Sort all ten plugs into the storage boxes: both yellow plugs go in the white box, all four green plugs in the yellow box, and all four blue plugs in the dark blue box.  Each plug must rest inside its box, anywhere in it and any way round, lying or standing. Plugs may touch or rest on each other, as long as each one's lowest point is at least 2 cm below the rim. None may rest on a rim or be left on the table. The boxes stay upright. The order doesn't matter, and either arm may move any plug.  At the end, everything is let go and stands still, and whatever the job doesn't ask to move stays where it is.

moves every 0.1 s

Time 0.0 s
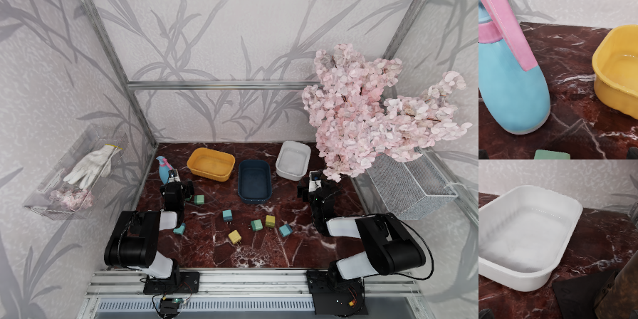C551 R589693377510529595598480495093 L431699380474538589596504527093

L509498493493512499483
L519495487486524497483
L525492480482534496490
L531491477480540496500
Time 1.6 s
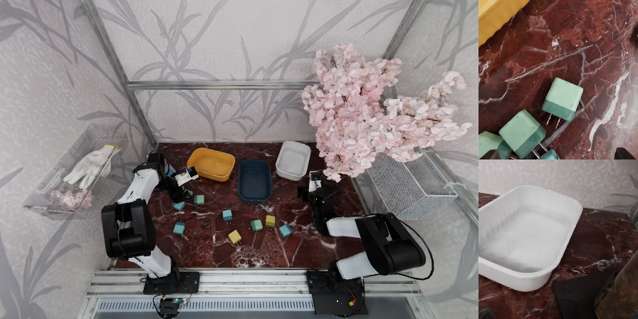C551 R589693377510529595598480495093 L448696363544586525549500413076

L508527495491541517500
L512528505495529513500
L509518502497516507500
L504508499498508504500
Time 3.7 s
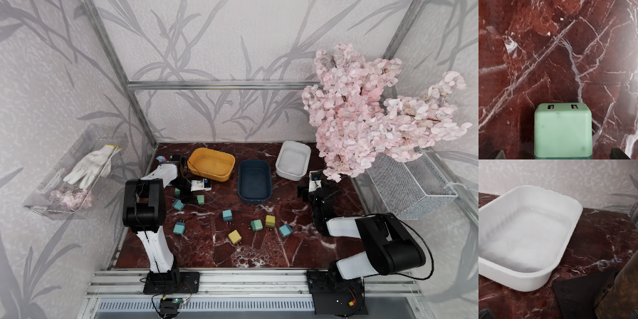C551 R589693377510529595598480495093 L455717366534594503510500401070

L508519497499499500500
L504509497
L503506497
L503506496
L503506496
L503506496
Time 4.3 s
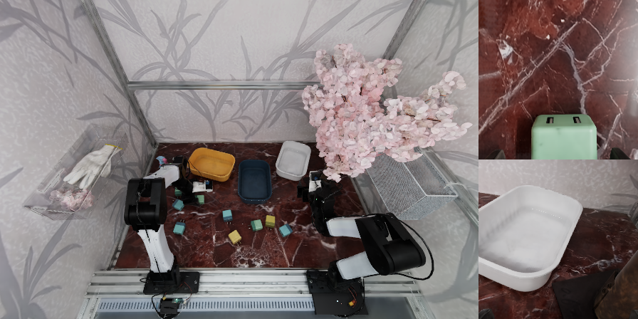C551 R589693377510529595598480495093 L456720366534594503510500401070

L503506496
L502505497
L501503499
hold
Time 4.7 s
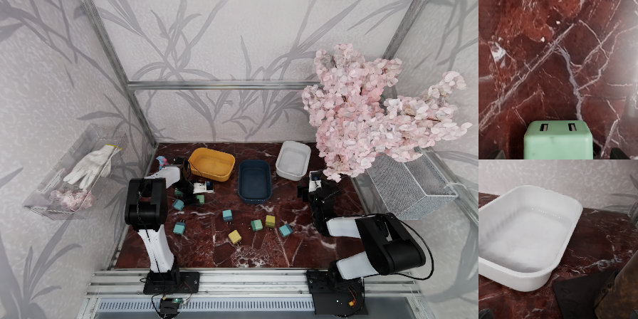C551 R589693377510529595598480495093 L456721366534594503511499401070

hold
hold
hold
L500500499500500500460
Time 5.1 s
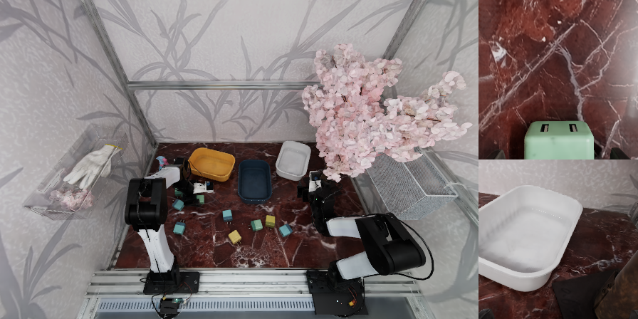C551 R589693377510529595598480495093 L456721366534594503511499401061

L500500499500500500460
L500500499500500500477
L500499500500500500488
L500500500500500500488
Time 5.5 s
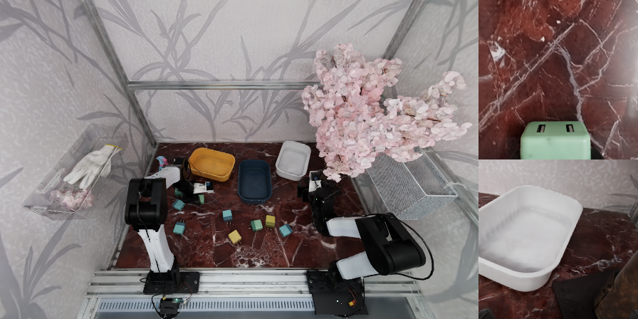C551 R589693377510529595598480495093 L456721365534594503511499401041

L500500500500500500488
L502477500499498499490
L505455500497496499490
L511438518495482497490
L516427538496468495490
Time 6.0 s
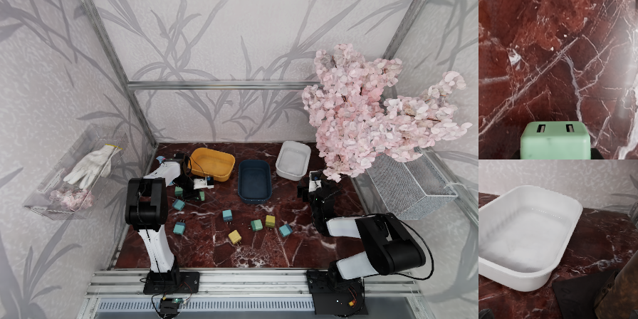C551 R589693377510529595598480495093 L458712369535594503519496402041

L519431562500456494490
L521443574502448492490
L522461581502445491490
L520473584503443491490
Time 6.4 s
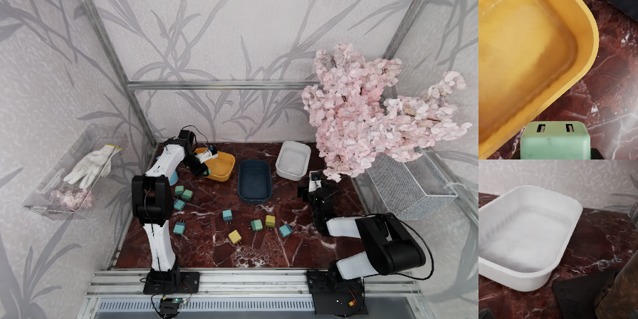C551 R589693377510529595598480495093 L465695392534591522560497420041

L517487590507443492490
L514495595512443493490
L509517588518450493490
L505534582524456493490
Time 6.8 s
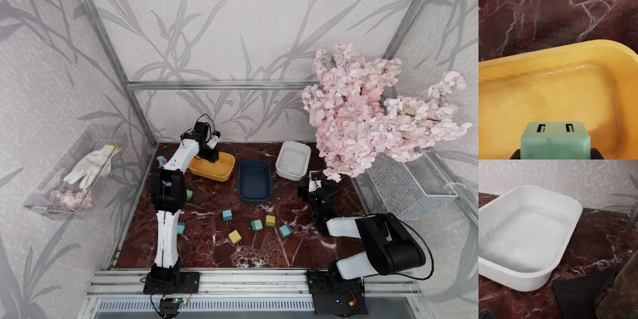C551 R589693377510529595598480495093 L472700416523588542590497457041

L501545549517475497490
L499547525510493500490
L497530510505501501490
L498514504503503502490
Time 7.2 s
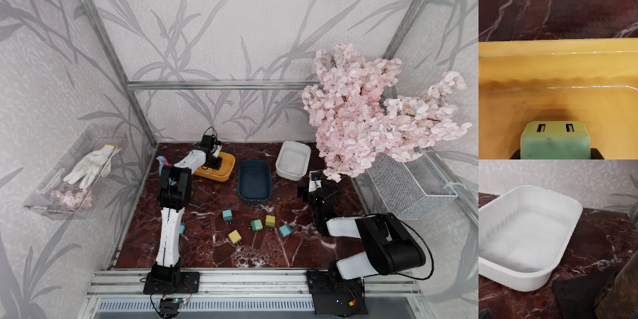C551 R589693377510529595598480495093 L473719418518588544595497468041

L498499508505502501490
L498494510505502501490
L498494509505501500490
L498494509505501500490
L498494509505501500490
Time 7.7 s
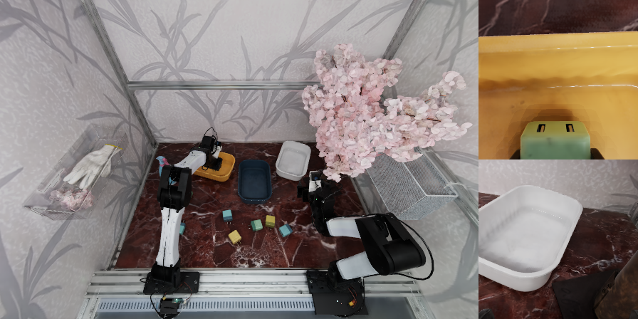C551 R589693377510529595598480495093 L473719419518588545594498467041

L498494509504501501490
L498494508504501501490
L498494507503501500490
L498495506
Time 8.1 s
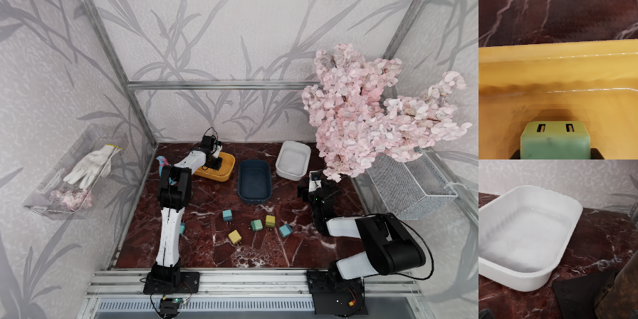C551 R589693377510529595598480495093 L473719420518587546594499466041

L498496505
L499496504
L501497503
L502497502
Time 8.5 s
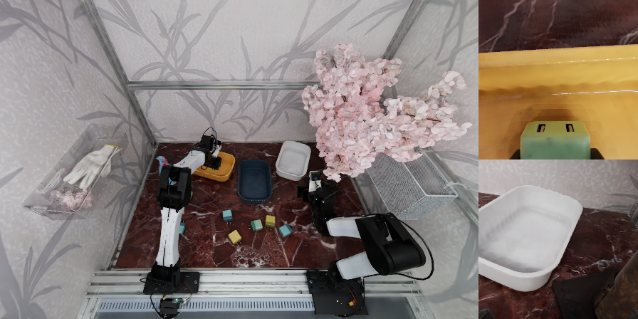C551 R589693377510529595598480495093 L472719420518586547594499466041

L502497502
L501499501
hold
hold
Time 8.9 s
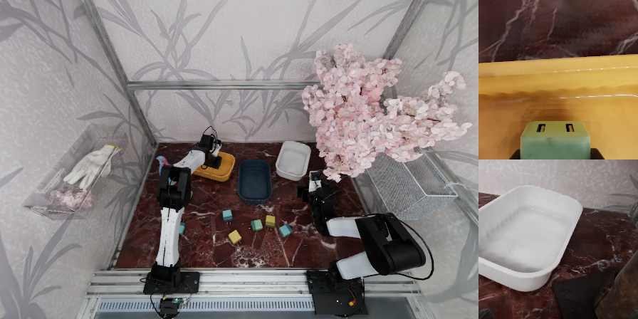C551 R589693377510529595598480495093 L472718421518586548594499466041

hold
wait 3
L500501499500500500514
L501501499500500500511
L501501499500500500508
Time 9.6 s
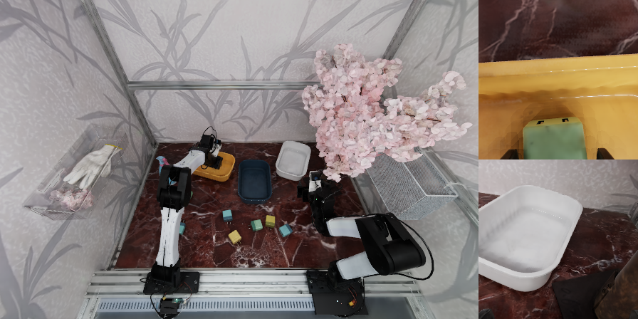C551 R589693377510529595598480495093 L472718421518586548594499466052

hold
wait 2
L498480495499499501500
L496459490497499501500
L489443472495498502517
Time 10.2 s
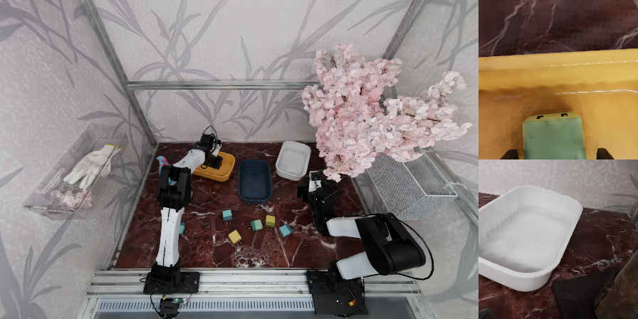C551 R589693377510529595598480495093 L472717420518587546594499466052

L482429457495497502517
L475432442498495502511
L470445435502494502500
L465473427499494502500
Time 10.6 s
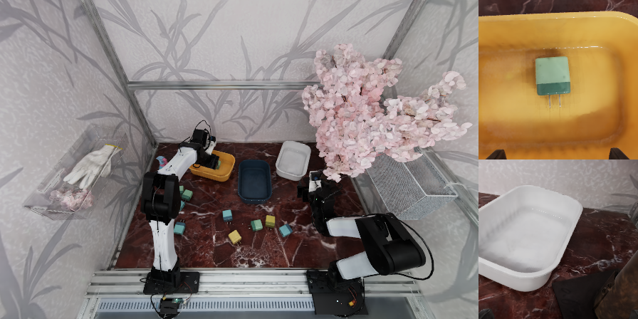C551 R589693377510529595598480495093 L467698403516588545595499468069

L465493425497493503500
L466504423495493503500
L467506419494494503500
L468504419495494503500
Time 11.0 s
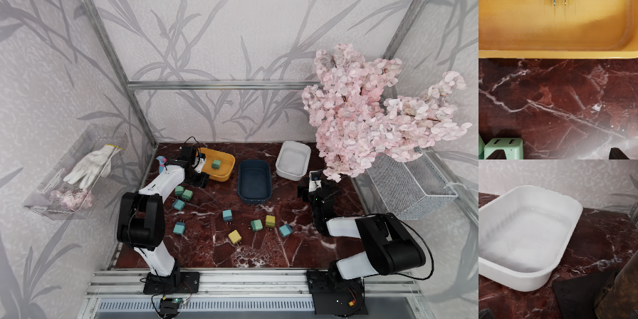C551 R589693377510529595598480495093 L457701376513592538596498473069

L468503419495495503500
L469505416493496503500
L470508413492497503500
L472511410490499502500
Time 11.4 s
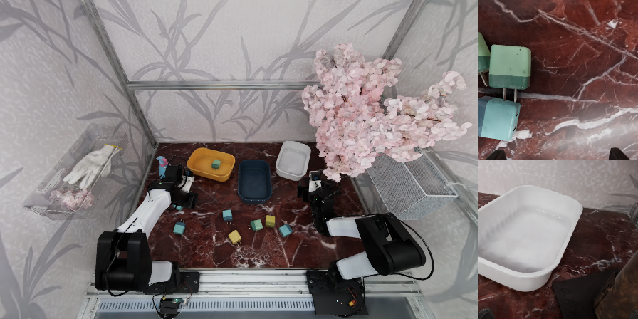C551 R589693377510529595598480495093 L447702351509593535598499479069

L475513407490501501500
L477510423493499501500
L479507439497497501500
L488505462
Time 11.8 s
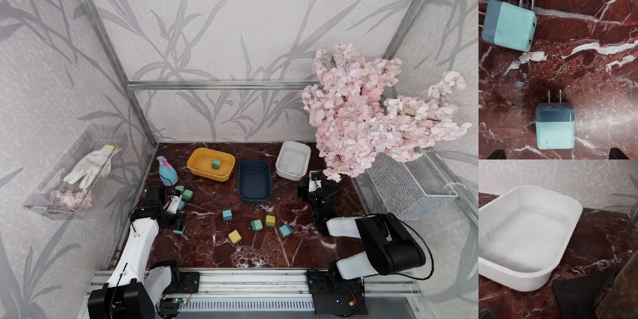C551 R589693377510529595598480495093 L438703331505594534599500485069

L496505477497501500500
L503506486495503499500
L504505488496503499500
L504505489496502499500
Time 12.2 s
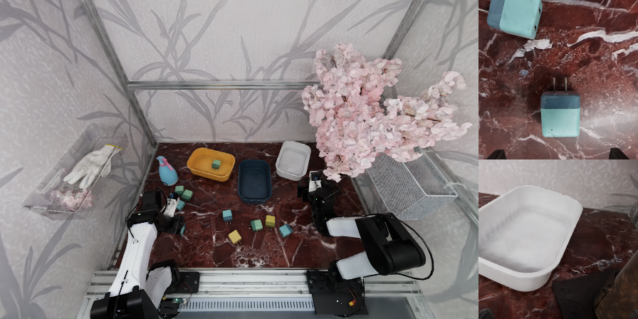C551 R589693377510529595598480495093 L437703329505594534599501484069

L504504489497501499500
L503504491497501499500
L502502494
L501501497
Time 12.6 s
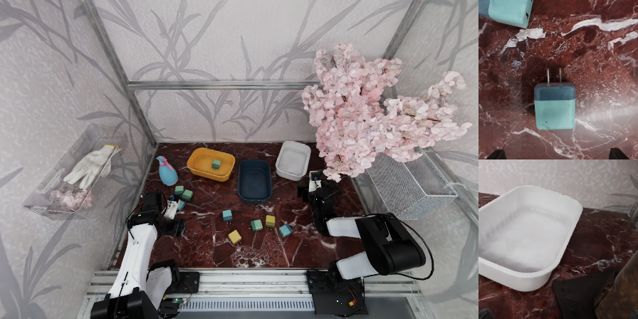C551 R589693377510529595598480495093 L438705326506595531599499483069

hold
hold
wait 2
L497512515505498501500
L495525530509497502500
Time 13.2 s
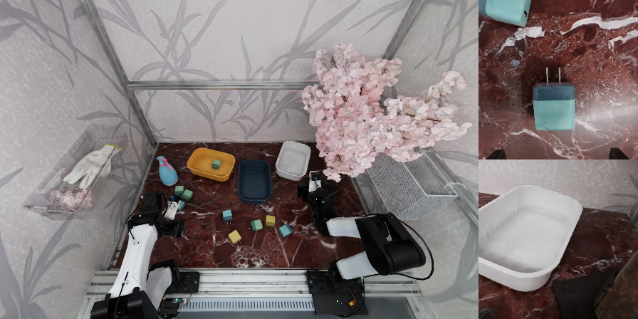C551 R589693377510529595598480495093 L438707327506595531599499483069

L496535533509497502500
L496534533509498502500
L497525521505498502500
L498516509501498501500
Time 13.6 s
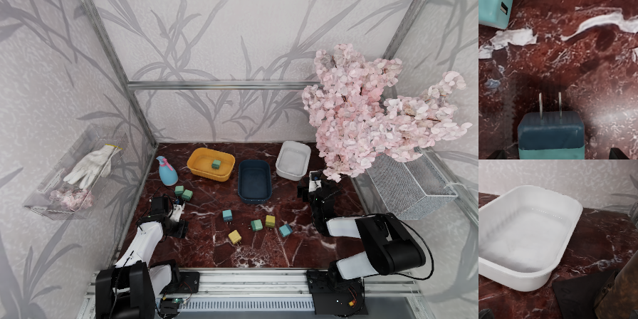C551 R589693377510529595598480495093 L439719330507595530598498482069

L498507506
L497504504
L497501504
L497501504
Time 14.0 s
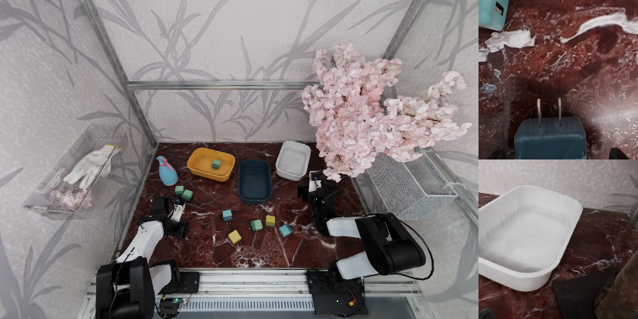C551 R589693377510529595598480495093 L439721330508595530598498482069

L497501504
L497501504
L497501503
L498500502
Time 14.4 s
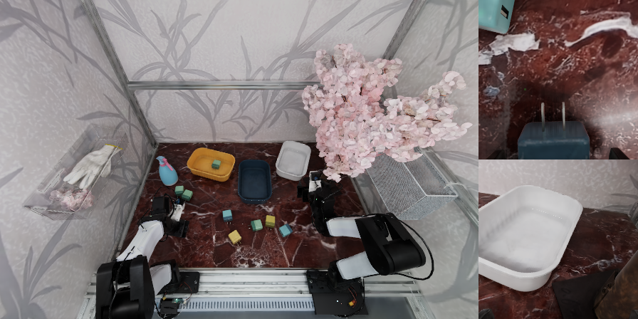C551 R589693377510529595598480495093 L439721331507595531599498483069

L498500501
hold
hold
hold
hold
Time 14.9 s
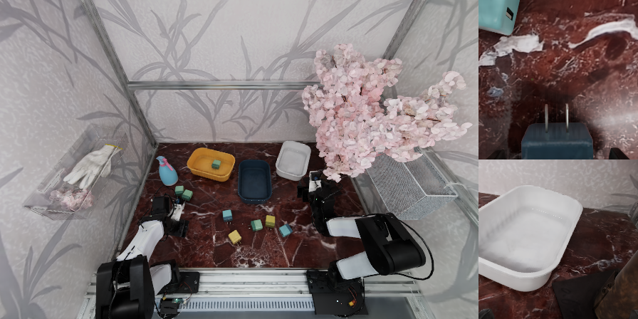C551 R589693377510529595598480495093 L438721331506595531599499484069

L500500500500501500460
L500500500500501500460
L500500500500501500477
L501500500500501500488
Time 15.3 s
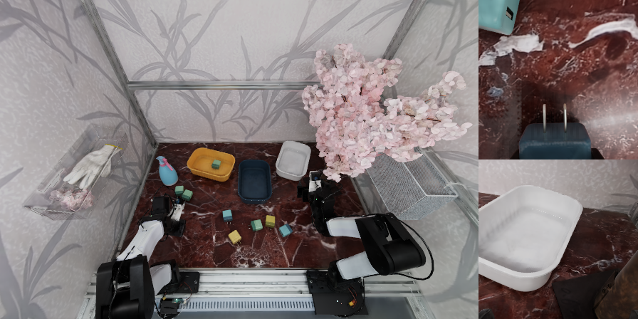C551 R589693377510529595598480495093 L438721331506595531599499484041

L501500500500501500488
L501500500500500500488
L508483501497499500490
L516466502495497501490
L534453518496491501490
L545449532500484502490
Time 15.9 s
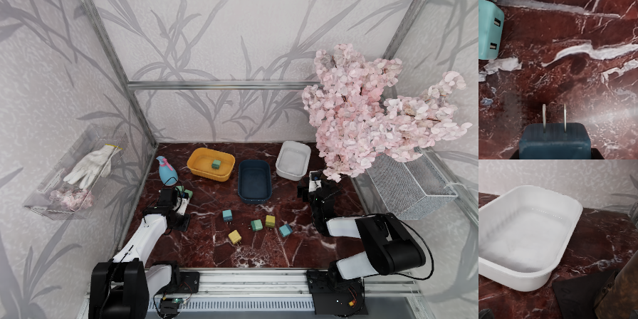C551 R589693377510529595598480495093 L447711336506595529598500482041

L557458537500484501490
L561467538499485501490
L562473539499487501490
L563473540500489502490
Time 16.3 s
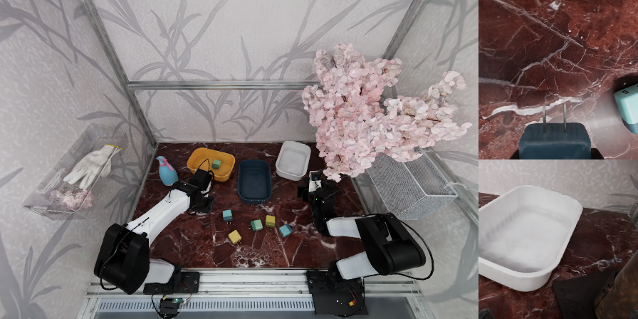C551 R589693377510529595598480495093 L470701349505596529599500485041

L563475539500490502490
L563476538499492503490
L563481537498492503490
L562485535498493504490
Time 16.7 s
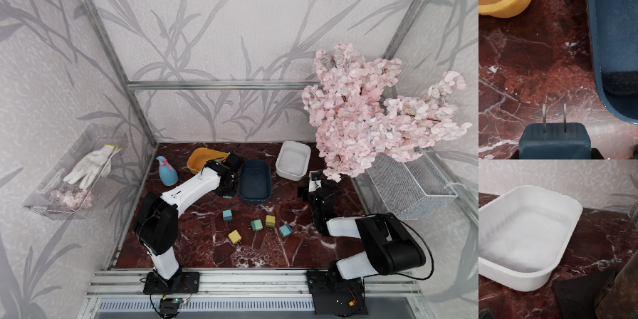C551 R589693377510529595598480495093 L495695364504596529599500487041

L562497536498493504490
L562506536499494503490
L557532537502495500490
L551553537505496498490
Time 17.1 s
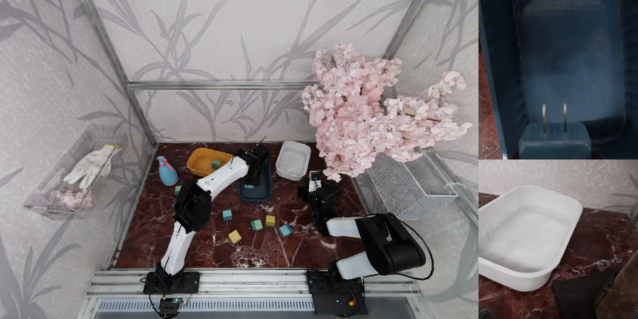C551 R589693377510529595598480495093 L518700377504595530599499489041

L531559527505497498490
L520553524507498497490
L505531512505498499490
L496518502502499501490
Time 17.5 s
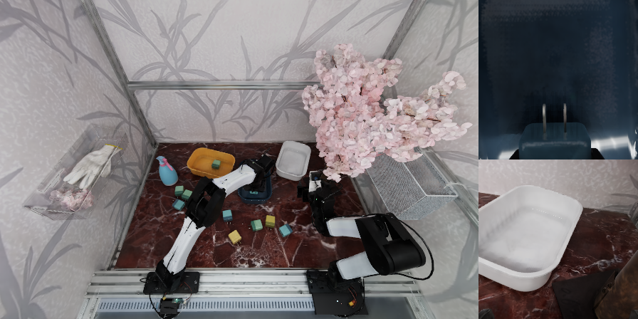C551 R589693377510529595598480495093 L523718380505595530599499489041

L495508501
L495505500
L498500502
L498498503
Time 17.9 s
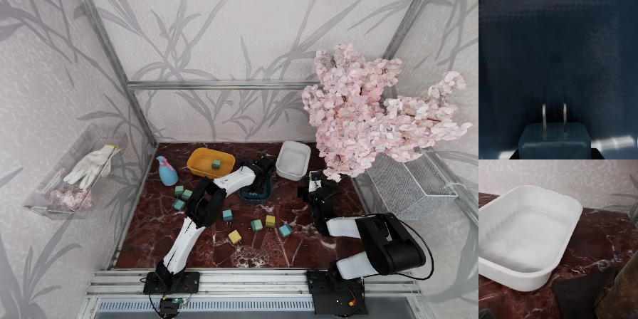C551 R589693377510529595598480495093 L523720380504595529599499489041

L498498502
L498498502
L498498502
L498499502
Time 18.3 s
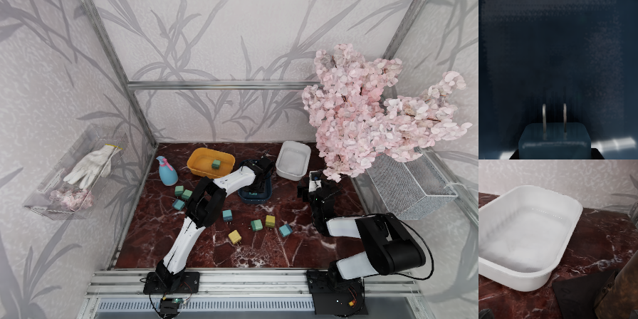C551 R589693377510529595598480495093 L522720380503595530599500489041

L499499501
hold
hold
hold
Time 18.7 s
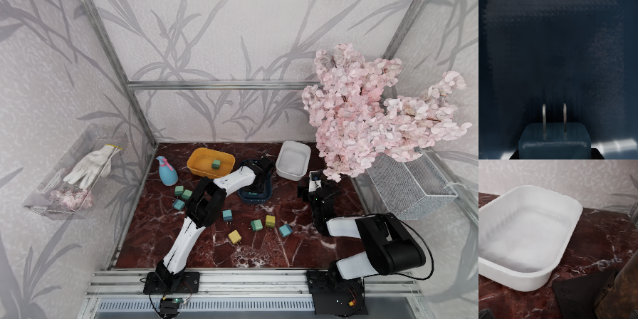C551 R589693377510529595598480495093 L522720380503595531599501489041

L500499500500499500514
L500499500499500500511
L500499500499500500508
hold
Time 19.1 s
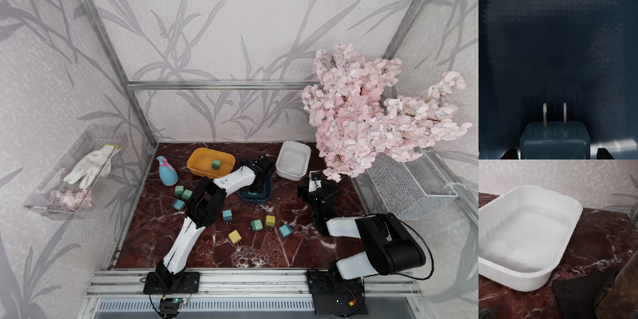C551 R589693377510529595598480495093 L522720381503595531599501490052

hold
hold
L499477498
L497455495499499501500
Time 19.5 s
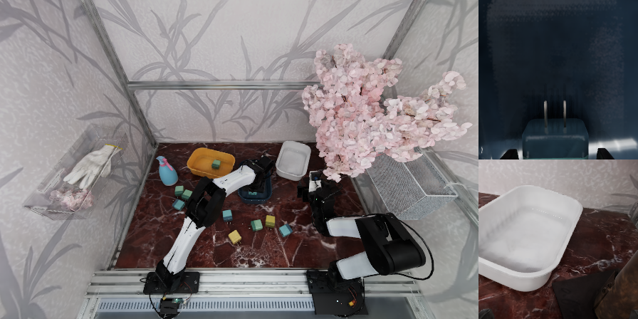C551 R589693377510529595598480495093 L522717381502595530599501490052

L486438483497495503517
L475429470496491505517
L466438460499487501510
L465446458505485496500
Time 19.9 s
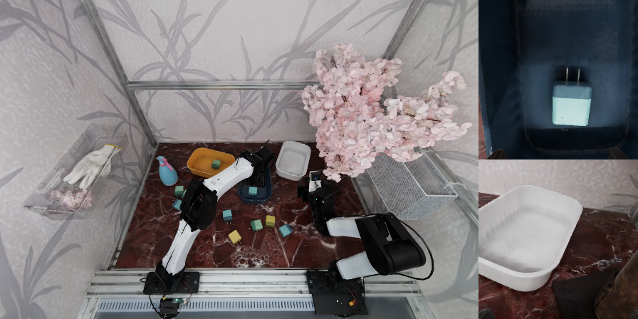C551 R589693377510529595598480495093 L516699374499596529600502498068

L463472452507484494500
L464492454507483494500
L464513454506483494500
L463524455506483494500
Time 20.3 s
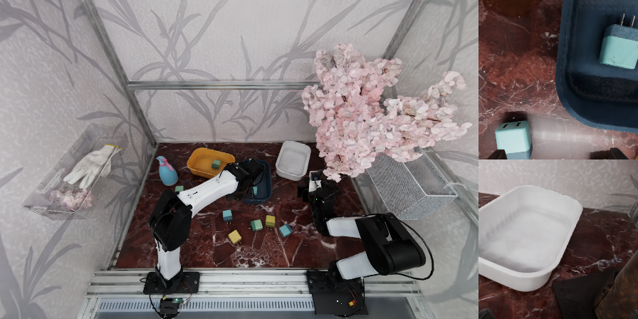C551 R589693377510529595598480495093 L504696358497595531599500511068

L461527454503489498500
L462525455500495501500
L478513474
L490505489
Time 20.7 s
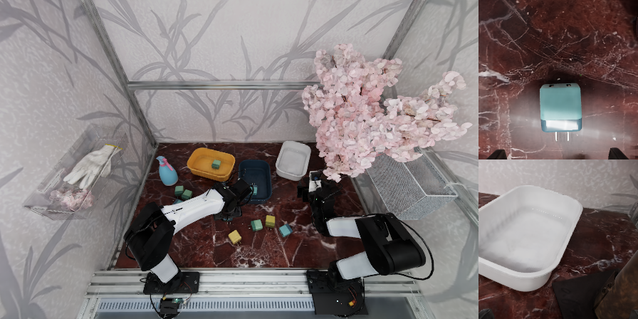C551 R589693377510529595598480495093 L491705342492596528598503519068

L500499500503499499500
L500499501503499499500
hold
L498499499
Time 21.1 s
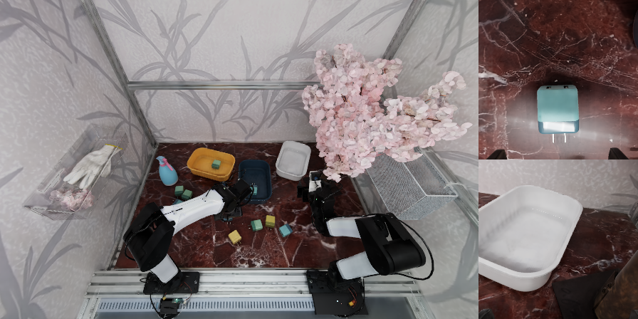C551 R589693377510529595598480495093 L491705342493595529598501520068

L498499499
L498499499
hold
hold
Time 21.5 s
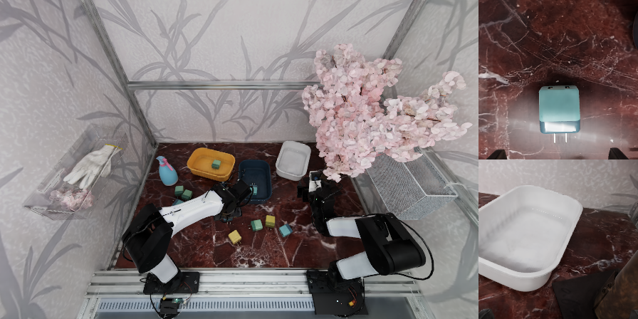C551 R589693377510529595598480495093 L491705342493595530598501520068

hold
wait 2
L503511504501498498500
L506523508502496497500
L506530511502497497500
